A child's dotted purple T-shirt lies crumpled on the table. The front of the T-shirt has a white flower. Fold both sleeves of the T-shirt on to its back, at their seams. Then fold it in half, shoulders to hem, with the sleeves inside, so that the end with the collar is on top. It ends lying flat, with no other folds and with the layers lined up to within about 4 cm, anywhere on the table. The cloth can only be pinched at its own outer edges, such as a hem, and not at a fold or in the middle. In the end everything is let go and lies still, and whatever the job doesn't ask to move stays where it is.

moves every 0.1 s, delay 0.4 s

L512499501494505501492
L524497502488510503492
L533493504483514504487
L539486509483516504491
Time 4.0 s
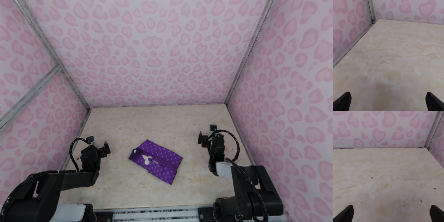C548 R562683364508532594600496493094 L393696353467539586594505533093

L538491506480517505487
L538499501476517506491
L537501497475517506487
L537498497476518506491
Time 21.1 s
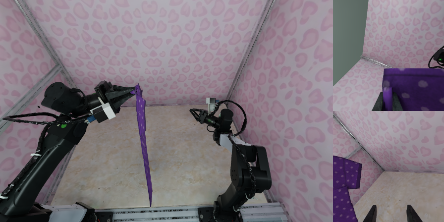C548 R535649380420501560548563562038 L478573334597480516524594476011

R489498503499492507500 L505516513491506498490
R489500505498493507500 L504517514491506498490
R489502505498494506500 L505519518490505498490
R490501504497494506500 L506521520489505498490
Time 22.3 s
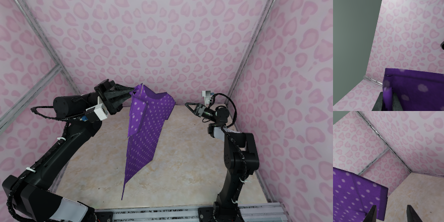C548 R527639382409484538517568571038 L479571330595469492529593476011

R498512506497501501500 L504513517491499500490
R499509505497501501500 L502504511494498499490
R501506504 L500499505497498499490
R501500502 L499496502
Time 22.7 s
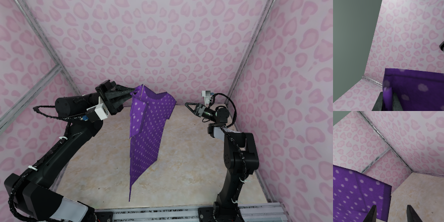C548 R526640382408483537516568571038 L479575332595469493527591470011

R501499502 L499496499
L499496498
L499496497
L499496496
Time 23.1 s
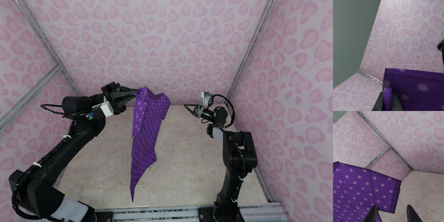C548 R526642383408484537516570570038 L480577335595469496527589464011

L499497496
L499497496
L499497496
L499497496
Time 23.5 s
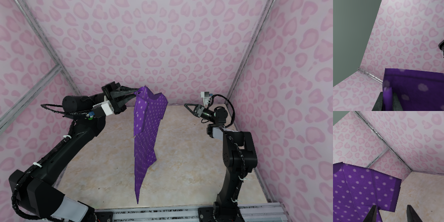C548 R526642383409484538516570569038 L480577336595469497528589464011

L499497496
L499497496
L499497496
L499497497
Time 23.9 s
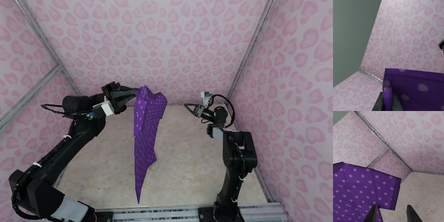C548 R526642383409484538516571569038 L480577336595469497528589465011

L500498498
hold
hold
hold
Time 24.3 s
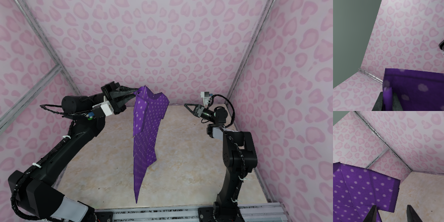C548 R526642383409484538516571569038 L480576335595469496528589465011

hold
hold
hold
hold
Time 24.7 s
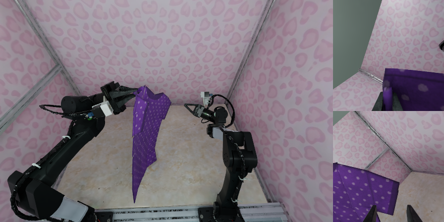C548 R526642383409484538516571569038 L480576335595469496528589465011

hold
hold
hold
hold
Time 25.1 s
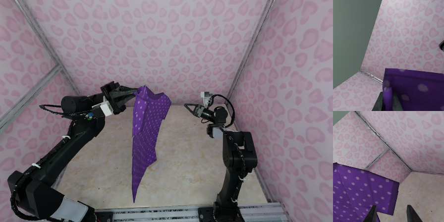C548 R526642383409484538516571569038 L480576335595469496528590466011

hold
hold
hold
hold
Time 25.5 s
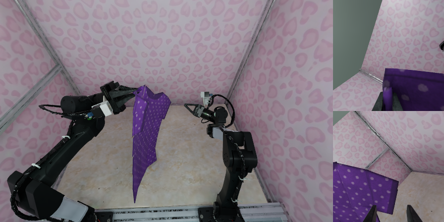C548 R526642383409484538516571569038 L480576335595468496528590466011

hold
hold
hold
R495502499499507503500
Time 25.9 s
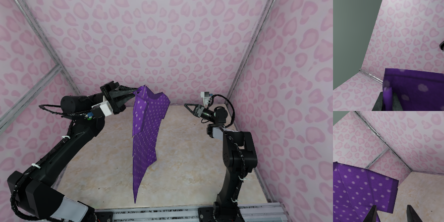C548 R526642383409484538516571569038 L480576335595468496528590466011

R490504499498514506500
R487505498496520509500
R488498500498524509500
R492494504499527510500
R495494507500528510500
R497495510500523508500
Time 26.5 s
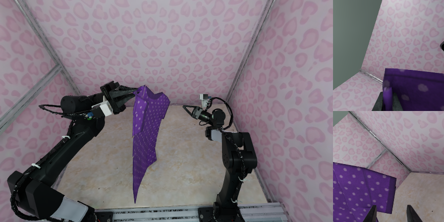C548 R523645382412483543518574565038 L480576335595468496528590466011

R500494511501518506500
R503491510502514504500
R502492508502510503500
R499494506502507502500
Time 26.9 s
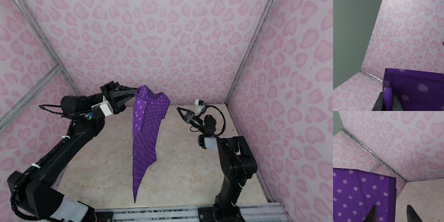C548 R515647380424479561524578557038 L480576335595468496528590466011

R496494505502506502500
R495495505502505502500
R497495505502504501500
R500495504502503501500
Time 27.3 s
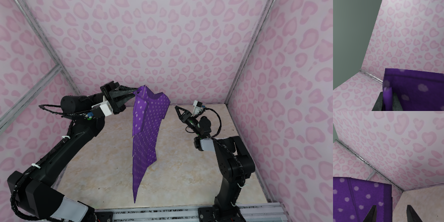C548 R514647383432477570528580553038 L480576335595468496528590466011

R502495504502502501500
R501494503502502501500
R500494503
R500494502
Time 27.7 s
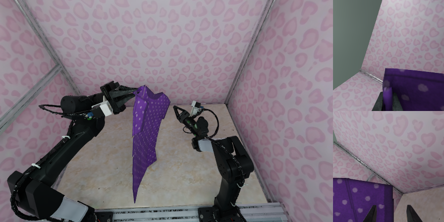C548 R512647383435477573529580552038 L480576335595468496528590466011

R500495502
R500497501
hold
hold
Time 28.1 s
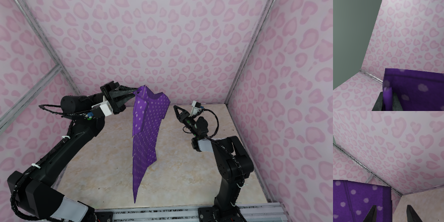C548 R512647384437476574530580551038 L480576335595468496528590466011

hold
hold
R500498499
R500498499
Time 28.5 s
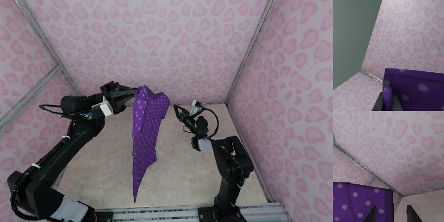C548 R512646384437476574530580552038 L480576335595469496528590466011

hold
hold
hold
hold
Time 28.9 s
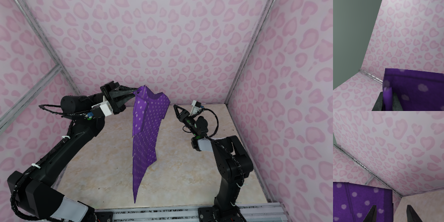C548 R512646384437475574530580552038 L480576335595469496528590466011

hold
R495500502500502499500
R490499504500505499500
R487500507500506499500
R488503509498506499500
R495507510497505499500
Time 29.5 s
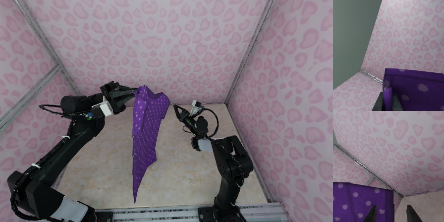C548 R512646384437475574530580553038 L480576335595469496528590466011

R498508510496504499500
R497508509497503499500
R495507508497502499500
R493507508497501499500
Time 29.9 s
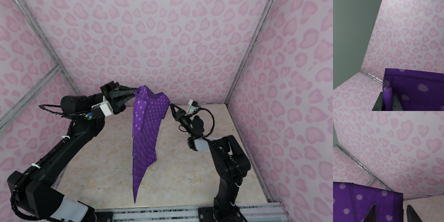C548 R507644385440473575532578554038 L480576335595469496528590466011

R493507508497501499500
R493506508497501499500
R496507506496501499494
R498507504496500499494
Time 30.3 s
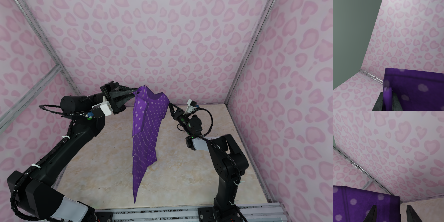C548 R506644386441473576533578553038 L480576335595469496528590466011

R500507503497500499500
R500506503497500499500
R500506503
R500506503
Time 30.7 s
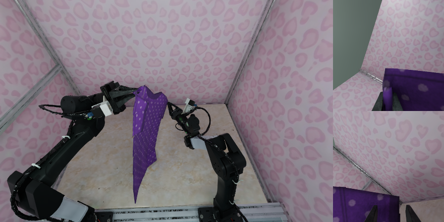C548 R504644388442473576533578553034 L480576335595469496528590466011

R500505502498500499492
R501504502498500499492
R501503501499500500495
hold
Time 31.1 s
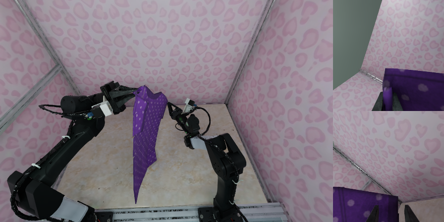C548 R503645388441474577533579552032 L480576335595469496528590466011

hold
hold
R500498500500500500492
R500498500500500500492
